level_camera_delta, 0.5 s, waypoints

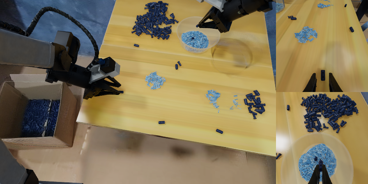R 210 478 486, -57 77 27, 43 0 90, 7. L -70 533 276, 84 54 -5, -4 -3 -100, 24. Camera 557, -1 90 44, 100 1 0

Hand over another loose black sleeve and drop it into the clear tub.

R500501497498499501493 L500500500500500500501
